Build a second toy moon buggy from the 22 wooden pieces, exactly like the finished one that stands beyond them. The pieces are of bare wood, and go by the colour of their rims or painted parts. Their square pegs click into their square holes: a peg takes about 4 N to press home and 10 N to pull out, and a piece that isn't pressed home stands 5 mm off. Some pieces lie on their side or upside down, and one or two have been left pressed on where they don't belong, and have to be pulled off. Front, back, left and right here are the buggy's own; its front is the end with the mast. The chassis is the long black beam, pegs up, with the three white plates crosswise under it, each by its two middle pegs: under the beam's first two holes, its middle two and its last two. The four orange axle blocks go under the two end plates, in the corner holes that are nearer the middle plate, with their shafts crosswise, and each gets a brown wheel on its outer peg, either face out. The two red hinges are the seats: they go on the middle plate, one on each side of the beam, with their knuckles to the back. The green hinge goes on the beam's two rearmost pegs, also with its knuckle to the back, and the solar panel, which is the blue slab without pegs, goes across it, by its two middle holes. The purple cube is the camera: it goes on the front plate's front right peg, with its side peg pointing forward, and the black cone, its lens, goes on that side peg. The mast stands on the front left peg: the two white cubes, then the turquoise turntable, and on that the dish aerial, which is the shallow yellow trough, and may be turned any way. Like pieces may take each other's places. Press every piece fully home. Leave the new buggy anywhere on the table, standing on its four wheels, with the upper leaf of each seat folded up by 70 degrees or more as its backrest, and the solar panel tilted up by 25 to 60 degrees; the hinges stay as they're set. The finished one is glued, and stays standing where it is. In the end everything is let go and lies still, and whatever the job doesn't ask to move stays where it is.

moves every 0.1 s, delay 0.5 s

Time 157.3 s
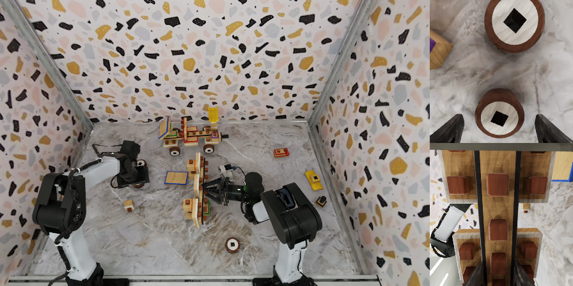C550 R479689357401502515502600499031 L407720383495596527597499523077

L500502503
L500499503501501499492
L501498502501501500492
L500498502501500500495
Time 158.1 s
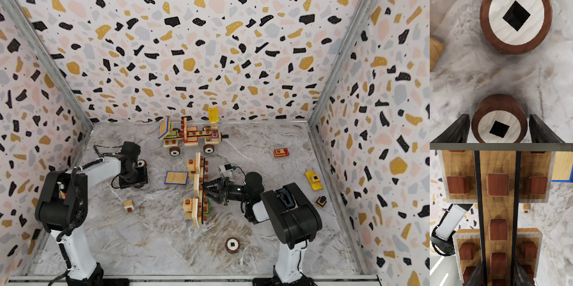C550 R479689357401502515502600500031 L407722383496597525598499521060

L500499501500500500460
L500499501500500500460
L500499501500500500460
L500499501500500500460
hold
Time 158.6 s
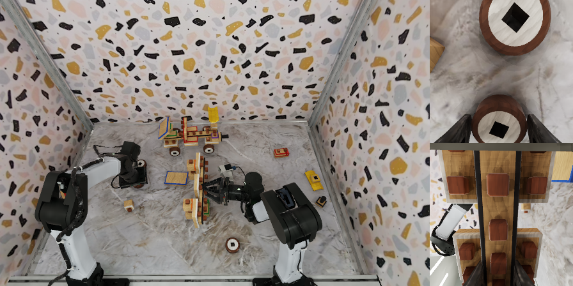C550 R479689357401502515502600500031 L407722383496597525598498521051

hold
hold
hold
hold
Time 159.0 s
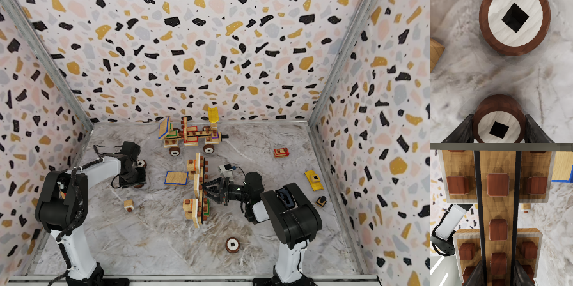C550 R479689357401502515502600500031 L407722383496597525598498521051

hold
L500491500
L500481501
L501460504
L501443505
L505425500500502500490
L509414493500505500490
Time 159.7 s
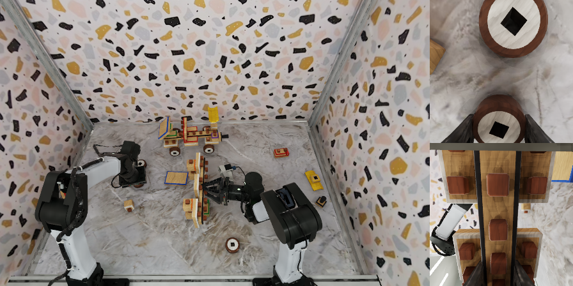C550 R479689357401502515502600500031 L407722384496597525598498521051

L528418479499514501490
L545426468497523501490
L563442457496533501490
L569451452495538501490
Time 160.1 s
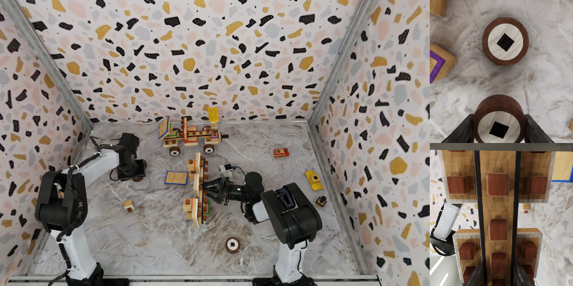C550 R479689357401502515502600500031 L408709388496596526598498521051

L568459448496540501490
L566460446498542501490
L564462442500543500490
L562463439501544499490
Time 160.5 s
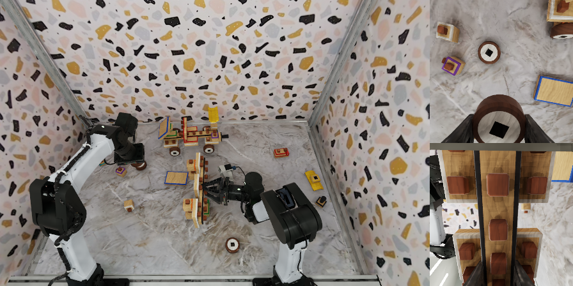C550 R479689357401502515502600500031 L420685386501596529600498503051

L555465439501542498490
L548467440502540498490
L538471443502536498490
L532475446502532498490
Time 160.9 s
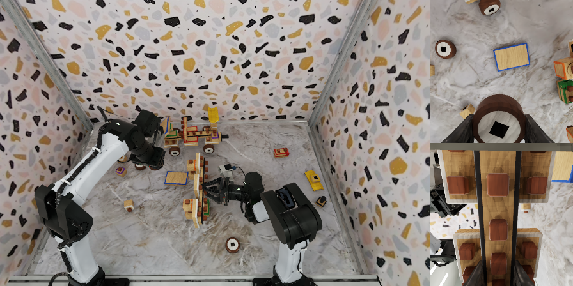C550 R479689357401502515502600500031 L443675372510597523592499461051

L524478453502528497490
L519481459502524497490
L513484466502519497490
L510487472502515496490
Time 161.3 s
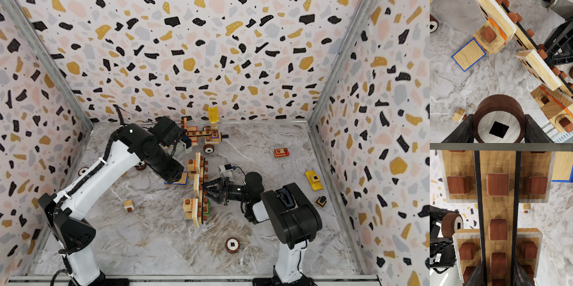C550 R479689357401502515502600500031 L460667355519597517568499427051

L506500480502510496490
L503513485501507496490
L502520490501504497490
L506517495502503496490
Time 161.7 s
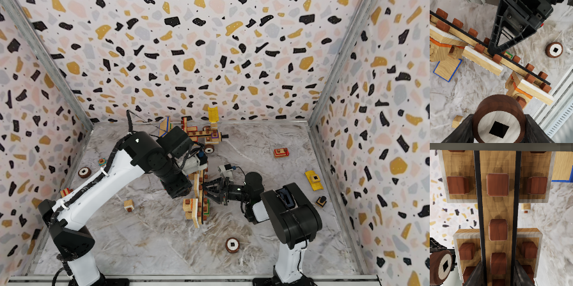C550 R479689357401502515502600500031 L467664343522597511548499412051

L509505498503503494490
L508497497504503494490
L506492496503502494490
L504493495502502495490
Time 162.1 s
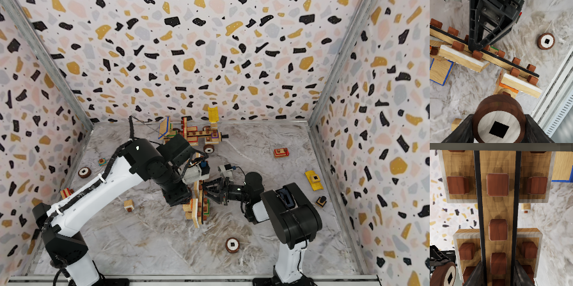C550 R479689357401502515502600500031 L467669338522597508541499409051

L503494494502502496490
L503494494502502496490
L503494494501502497490
L502496497
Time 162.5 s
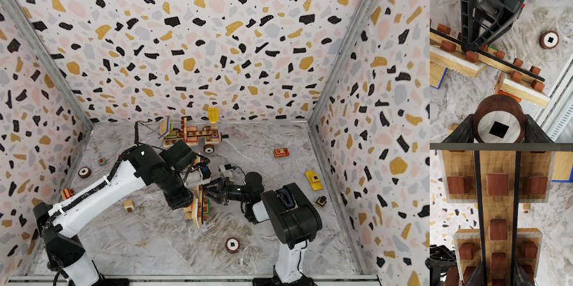C550 R479689357401502515502600500031 L468672339523597510541499409051

hold
hold
hold
hold
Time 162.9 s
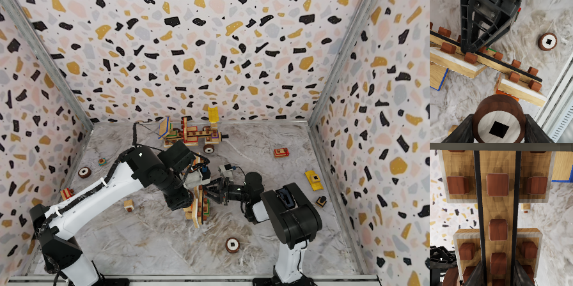C550 R479689357401502515502600500031 L468670338526596511540500408051

hold
L499503500
L498505501498499501490
L498505501
